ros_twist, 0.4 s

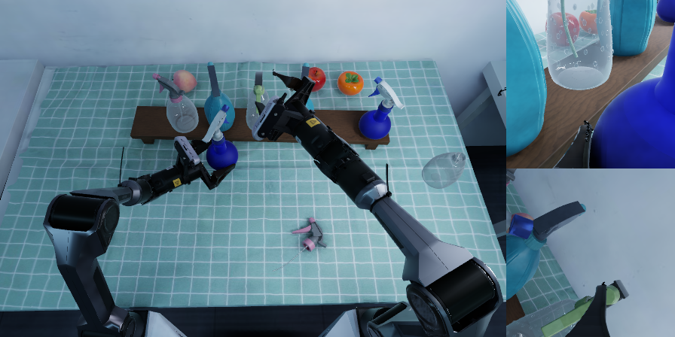R 455 -51 323, 86 47 -19, 45 -51 74, 71. L 422 74 100, 53 -83 -16, -84 -54 -1, 84. Camera 22 -18 857, 43 1 -90, -1 -100 -2

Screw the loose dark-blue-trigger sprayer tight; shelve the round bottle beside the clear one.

right_twist: {linear: {x: -0.066, y: -0.103, z: -0.005}, angular: {x: -0.63, y: 0.23, z: -0.15}}
right_gripper: {position: 0.072}
left_twist: {linear: {x: -0.039, y: -0.126, z: -0.028}, angular: {x: 0.03, y: -0.02, z: -0.28}}
left_gripper: {position: 0.044}
